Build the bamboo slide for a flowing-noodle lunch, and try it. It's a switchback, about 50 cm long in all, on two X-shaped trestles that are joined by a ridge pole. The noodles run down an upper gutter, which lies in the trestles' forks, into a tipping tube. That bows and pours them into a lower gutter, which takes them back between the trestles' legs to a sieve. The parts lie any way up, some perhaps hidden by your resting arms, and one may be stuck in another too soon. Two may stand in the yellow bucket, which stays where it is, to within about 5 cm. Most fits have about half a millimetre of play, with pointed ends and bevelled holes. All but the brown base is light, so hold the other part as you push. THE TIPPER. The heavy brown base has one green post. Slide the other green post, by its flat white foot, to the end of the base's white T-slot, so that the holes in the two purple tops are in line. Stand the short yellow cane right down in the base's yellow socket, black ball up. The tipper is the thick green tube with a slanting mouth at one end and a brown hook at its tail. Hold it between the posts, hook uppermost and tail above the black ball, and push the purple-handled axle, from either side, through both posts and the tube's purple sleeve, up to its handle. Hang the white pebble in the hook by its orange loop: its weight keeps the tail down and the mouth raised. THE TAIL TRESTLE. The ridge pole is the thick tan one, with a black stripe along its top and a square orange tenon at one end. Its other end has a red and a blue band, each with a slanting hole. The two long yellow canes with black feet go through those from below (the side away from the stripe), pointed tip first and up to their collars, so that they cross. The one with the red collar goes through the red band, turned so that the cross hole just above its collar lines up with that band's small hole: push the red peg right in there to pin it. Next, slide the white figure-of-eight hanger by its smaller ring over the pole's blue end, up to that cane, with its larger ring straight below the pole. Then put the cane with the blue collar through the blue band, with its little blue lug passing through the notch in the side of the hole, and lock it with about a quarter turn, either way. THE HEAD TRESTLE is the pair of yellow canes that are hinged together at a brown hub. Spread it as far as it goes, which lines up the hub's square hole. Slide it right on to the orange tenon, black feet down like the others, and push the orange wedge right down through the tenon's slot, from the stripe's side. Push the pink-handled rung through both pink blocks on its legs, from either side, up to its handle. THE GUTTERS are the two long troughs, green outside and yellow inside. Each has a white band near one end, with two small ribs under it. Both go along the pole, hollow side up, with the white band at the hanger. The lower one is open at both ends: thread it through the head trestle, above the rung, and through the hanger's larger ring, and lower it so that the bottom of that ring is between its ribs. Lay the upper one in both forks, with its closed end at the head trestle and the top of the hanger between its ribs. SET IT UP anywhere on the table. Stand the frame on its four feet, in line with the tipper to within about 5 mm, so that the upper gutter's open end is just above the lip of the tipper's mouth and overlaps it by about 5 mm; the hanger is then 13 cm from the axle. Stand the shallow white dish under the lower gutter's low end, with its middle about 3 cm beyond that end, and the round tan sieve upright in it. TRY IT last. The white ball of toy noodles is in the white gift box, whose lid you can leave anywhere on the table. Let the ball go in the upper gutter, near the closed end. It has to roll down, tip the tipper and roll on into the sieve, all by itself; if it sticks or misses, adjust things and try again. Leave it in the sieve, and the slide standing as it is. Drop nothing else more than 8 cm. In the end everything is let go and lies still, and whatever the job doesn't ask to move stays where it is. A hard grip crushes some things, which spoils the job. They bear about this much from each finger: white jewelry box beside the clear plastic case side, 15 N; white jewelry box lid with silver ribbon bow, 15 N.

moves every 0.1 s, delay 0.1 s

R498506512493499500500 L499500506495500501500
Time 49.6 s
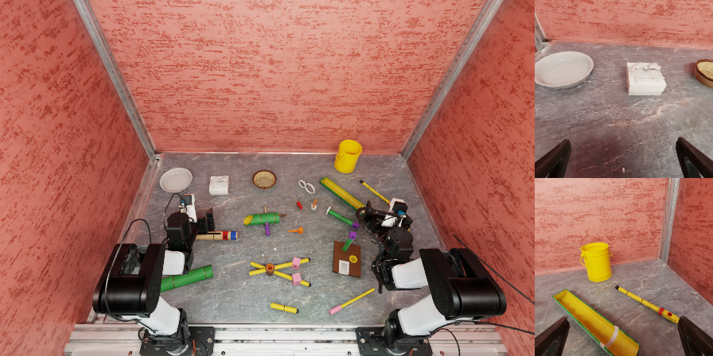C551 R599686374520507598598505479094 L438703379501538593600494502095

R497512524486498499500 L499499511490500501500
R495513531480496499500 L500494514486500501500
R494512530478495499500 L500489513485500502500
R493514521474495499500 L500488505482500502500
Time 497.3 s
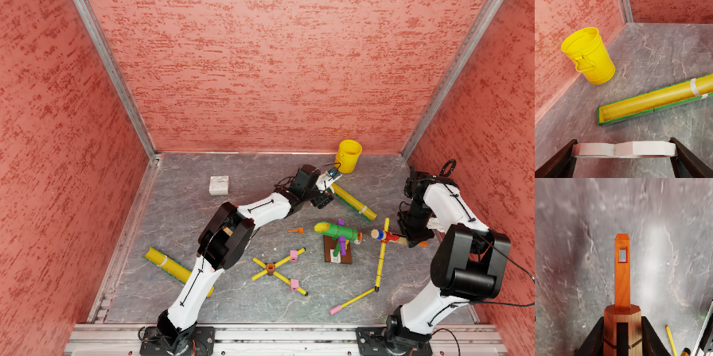C551 R614695345514598486509484402028 L555692400565547560552530420081

R498470516507489498490 L501461480515505509490
R495466516508489498490 L500462478515505509490
R494463518509489499490 L500461477515505509490
R493462518511489499490 L502454472517506510490
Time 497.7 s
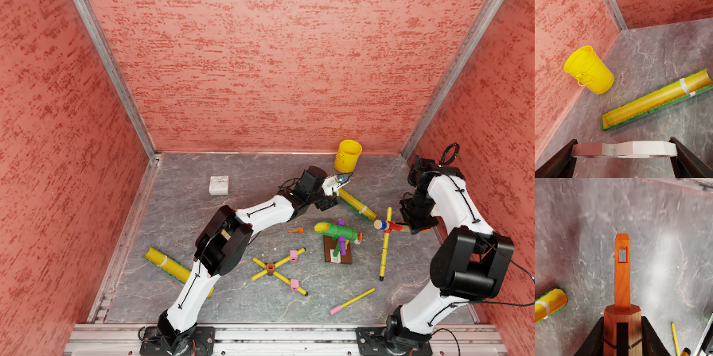C551 R614686352517598495516493402028 L557686395564545561544544422081

R492463515510489500490 L503449468519507511490
R493474508507491500490 L501447465521507512490
R494483504505493500490 L500447464522507513490
R495491500503495500490 L497450465522507513490
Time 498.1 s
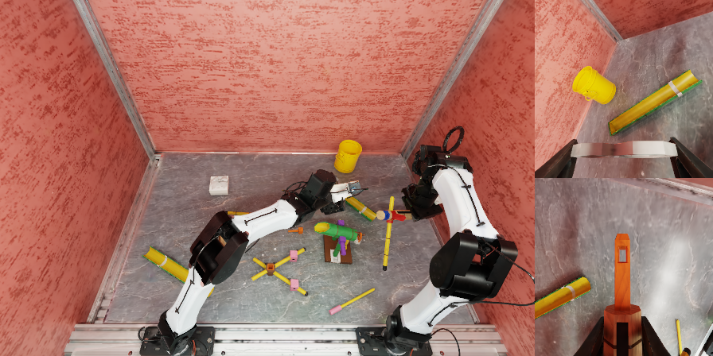C551 R613677357517598504523500403028 L560677385565542563532560427081

R495493500503496500490 L494452466521506514490
R496493501503496499490 L492454465521506514490
R496493501503497499490 L491454464522506514490
R497494501503497499490 L490456463523506515490
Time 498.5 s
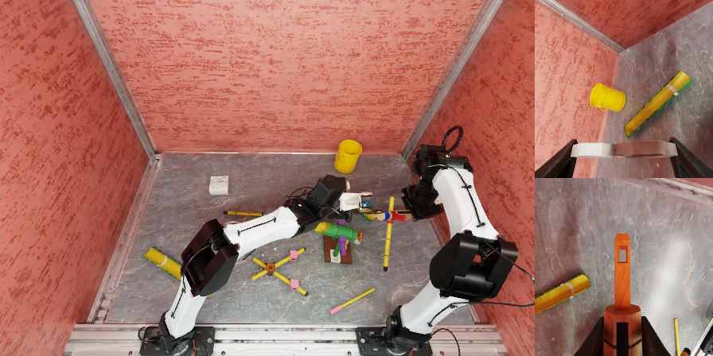C551 R613677357517598505524500403028 L562666375565539565516577438081

R499496501503498500490 L490458464523506515490
L493467468523506515490
L496475471523506515490
R501503501 L503488476523505515490
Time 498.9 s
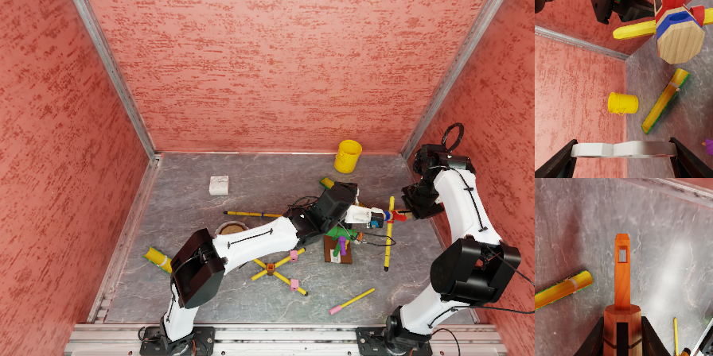C551 R612675357517598508527503404028 L563658363566535567497590456081

R501503501 L509494478523505514490
R501503501 L514498480523505513490
R500502501 L516504484522504512490
L512508490517502509490
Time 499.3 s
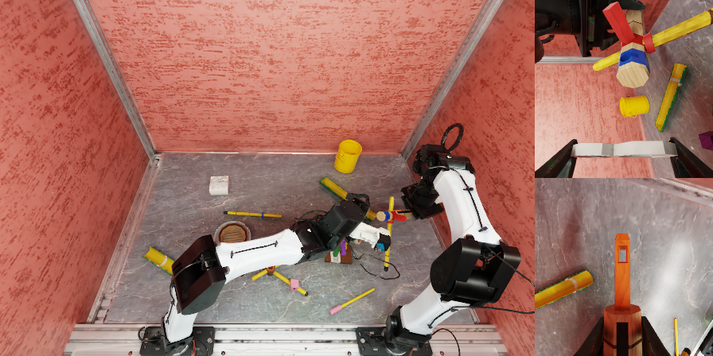C551 R612675357517598508527503404028 L568658356566531568482595474081

L510513493514501509490
L508510494512501507490
L508505494512501505490
L507504493510501504490
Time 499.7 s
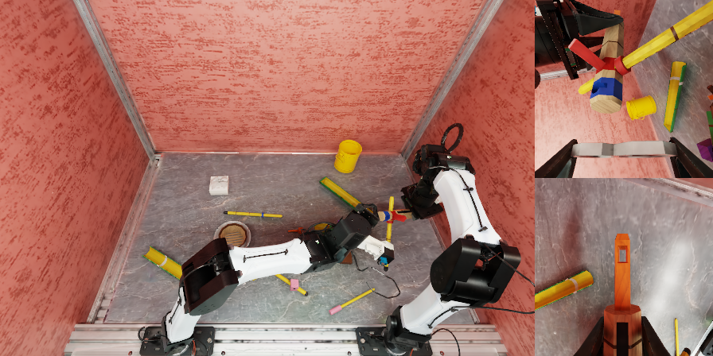C551 R612675357517598508527503404028 L572663353566529570472595487081

L505503494508501503490
L505502497506500502490
L505501499504499501490
L506501500503499501490
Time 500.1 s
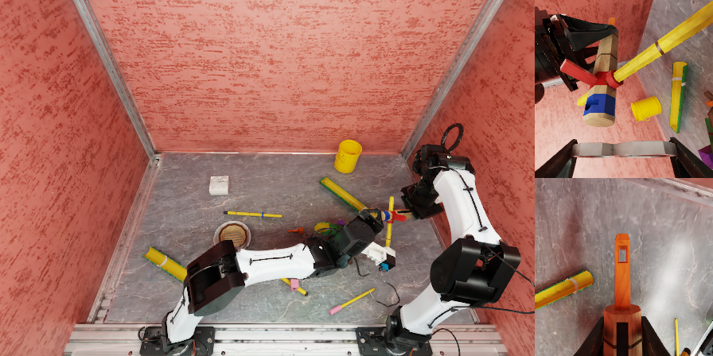C551 R612675357517598508527503404028 L574665351566527570468595494081

L508499500
L508493500503500499490
L506488499503500497490
L504486499503500497490
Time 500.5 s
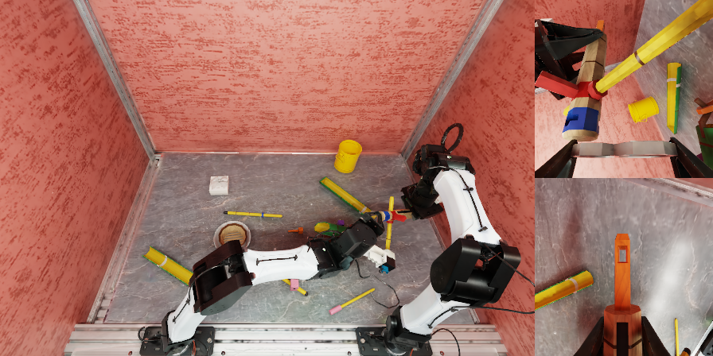C551 R612675357517598508527503404028 L576669352565528571465594494081

L504486498502500497490
L504487498502500497490
L503487498502500497490
L503488499501500497490
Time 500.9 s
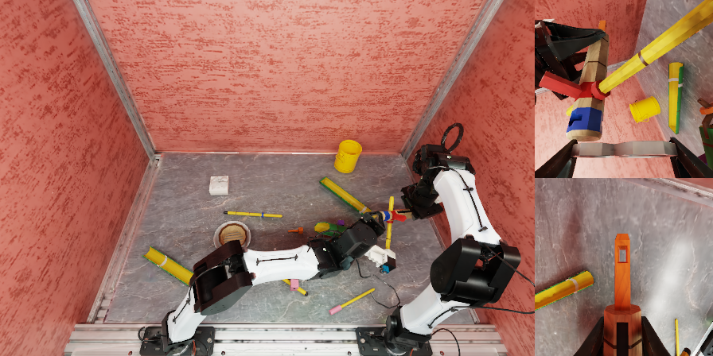C551 R612675357517598508527503404028 L576668351565527571466594495081

L502490499
L501492500
L500496500
L499498500
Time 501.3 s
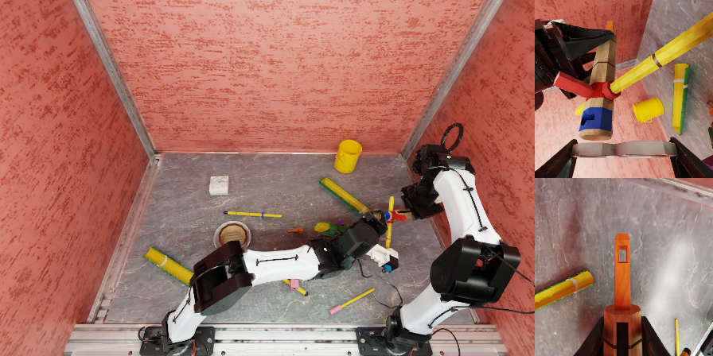C551 R612675357517598508527503404028 L577666351566525571468595496081

L500498500
L500498500
L500498500
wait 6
L501501499
L503502499
L503502499
L503503500
L502506500
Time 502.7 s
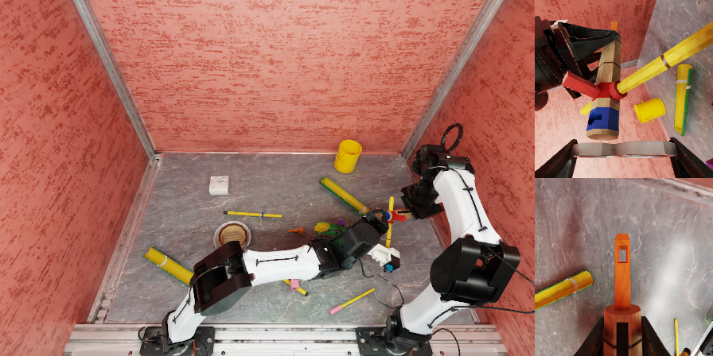C551 R612675357517598508527503404028 L577665351566524571469595497081

L502507501
L503508501
L504509502
L504510501
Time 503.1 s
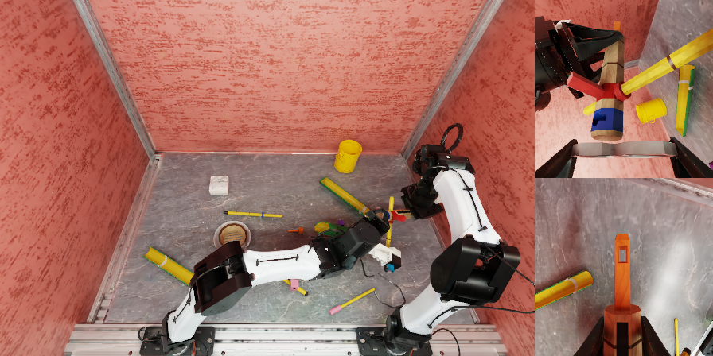C551 R612675357517598508527503404028 L578664351566524571469595497081

L503509501
L502508501
L502507501
L501507501
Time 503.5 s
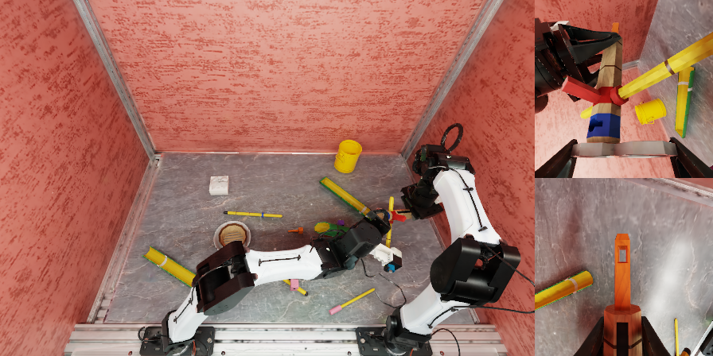C551 R612675357517598508527503404028 L579665351566524571469595497081

L501507500
L501507500
L501507500
L501507500
L501506500
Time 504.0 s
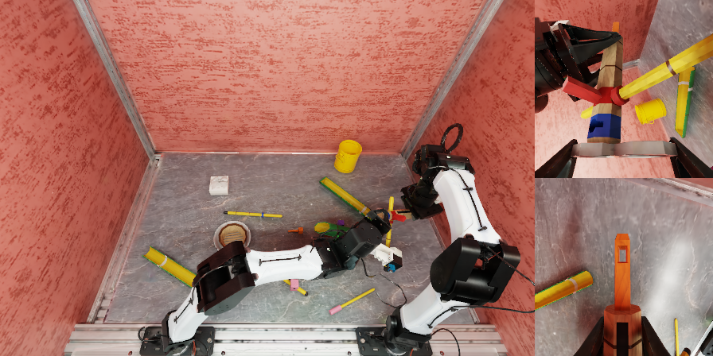C551 R612676357517598507527503404028 L579665351566524571469595497081

L500506500
L500506499
L500505500
L500505500
L500505500
L500504500
L499503500
L499503500
L500503500
L500503500
L499503500
L499502500
L499502500
L499502500
L499502500
L499502500
L500502499
L500503499
L500504500
L500505500
L500505499
L500507499
L500507499
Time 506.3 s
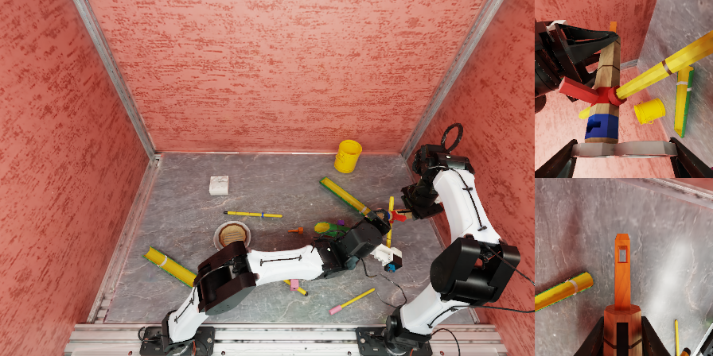C551 R612676357517598508527503404028 L579666352566524571469595496081

L500506500
L500503500
L500502500
L500502500
L500503500
L500503500
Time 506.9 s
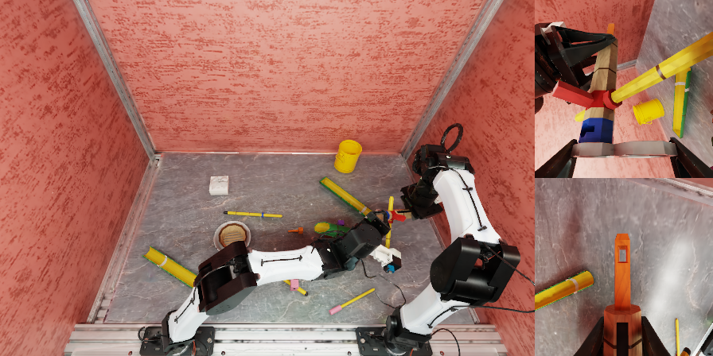C551 R612676357516598508527503404028 L579667352566525571468595496081

L500502500
L500502500
L500502500
L500502500
L500502500
L500502500
L500502500
hold
L499502500
L499502500
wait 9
L502502501
L505502501
L507502502
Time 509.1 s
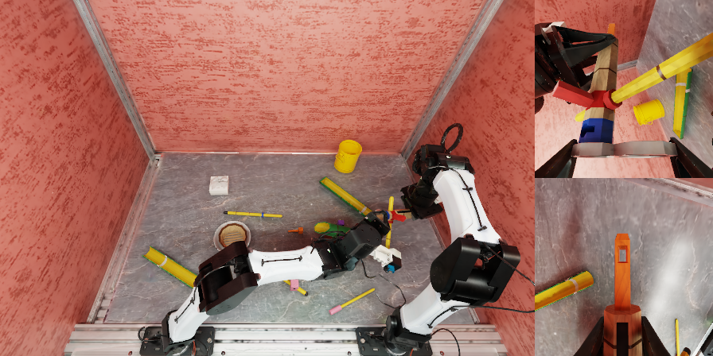C551 R612676357517598508527503404028 L579667352566524571469595496081

L509503503
L510502503501500500490
R498501499 L510502502
R497501498 L510502502
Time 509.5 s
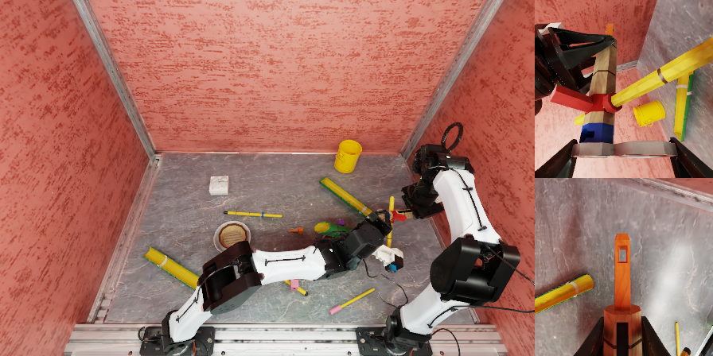C551 R613675358519598508527503404028 L581668352566523571470595497081

R497501498 L510502503
R498501499 L510502502
L510502502
L510502502
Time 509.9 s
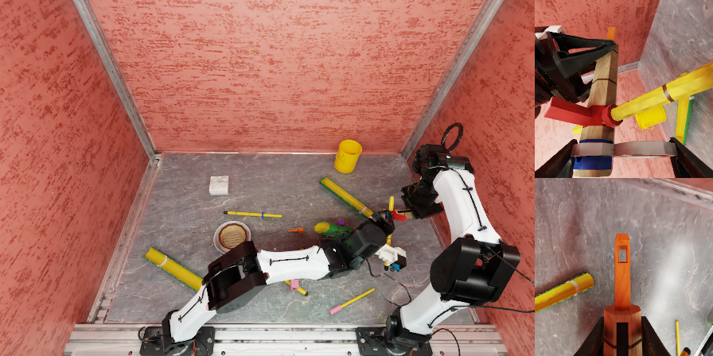C551 R612675358518598508527503404028 L584669353566523572470595497081

L509502502
L506502501
L504501501
L503500500
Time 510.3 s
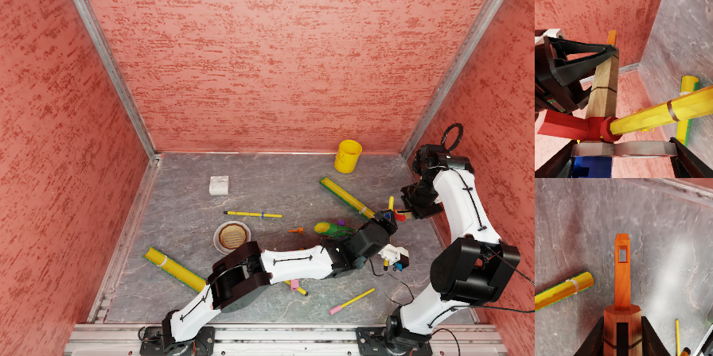C551 R612676357517598508527503404028 L586669354566523572471596497081

L503500500
L502500500
L502500500
hold
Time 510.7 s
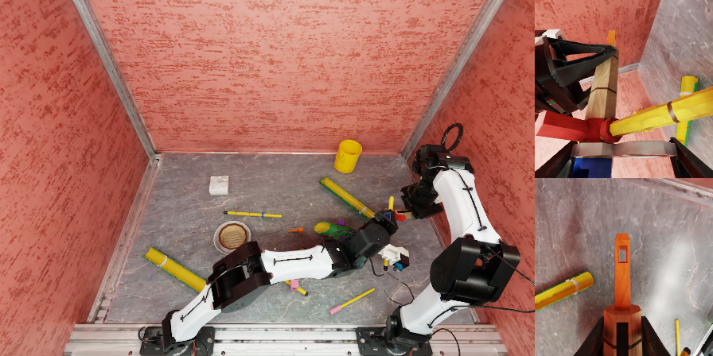C551 R612676357517598508527503404028 L586670354566523571470595497081

hold
hold
hold
hold
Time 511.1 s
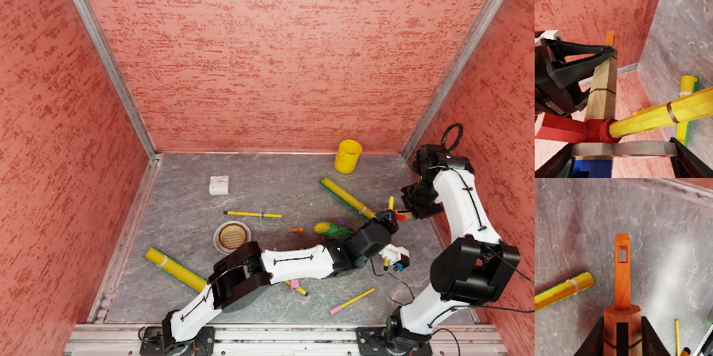C551 R612676357517598508527503404028 L586670354566524571469595497081

L501499500500500500514
L501499500500500500514
L495497493500500500513
L490489488
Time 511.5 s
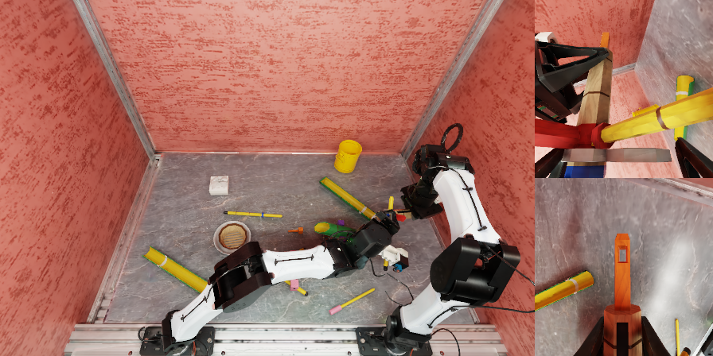C551 R612676357517598508527503404028 L586671354565525571467594497094

L486488485
L486488486
R503497506503501498490 L486487487
R506497509504502497490 L486487487
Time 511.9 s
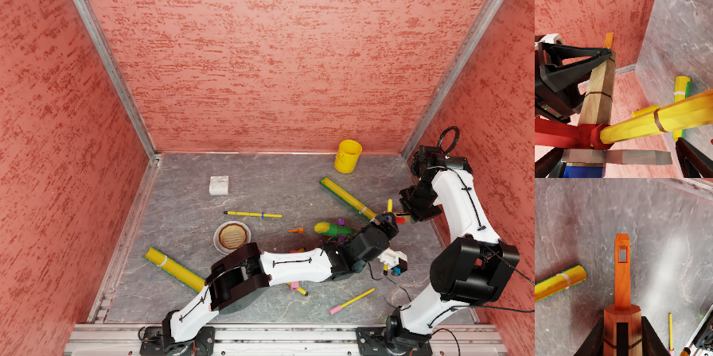C551 R610676355514599503529499404028 L585671351566524571468595497094

R507496509504502497490 L485486486
R508496510505502497490 L485486485
R509496510505502497490 L486485486
R509496510505502497490 L487484486
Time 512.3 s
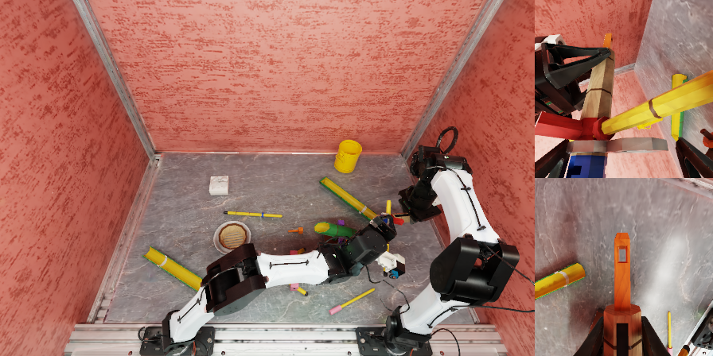C551 R609676354514599503529499404028 L583671349566525571467594497094

R509496510505502497490 L487484487
R508496510505502497490 L489484489
R506497507503502497490 L491482491500499496500
R501498501 L493472497501499493500
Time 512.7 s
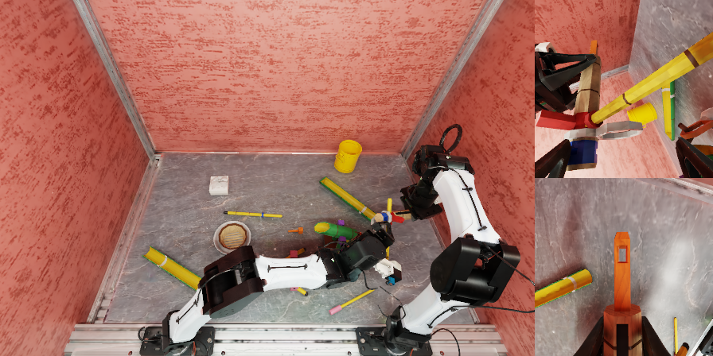C551 R612676357516598508528503404028 L581675346565530570461592496095

R498501496 L494463502502498489500
R497503494496500501490 L495460503502498488500
R496504494496500501490 L495459503502498488500
R497504494497500501490 L496459502502498488500
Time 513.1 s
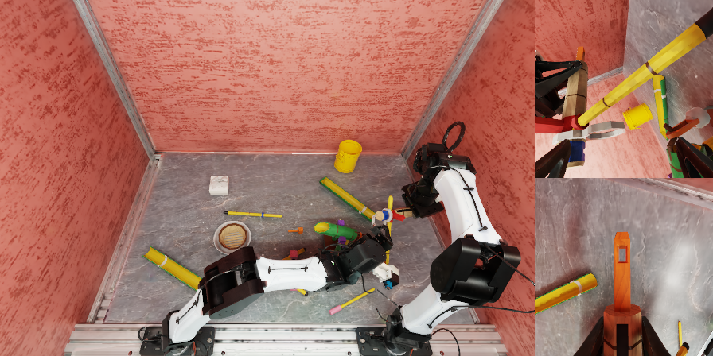C551 R612675358518598510526505404028 L580677345564532569459591496095

R498503495 L498461502502498488500
R498503497 L499472501502499491500
R498503497 L500489501501499496500
R499503498 L501502501
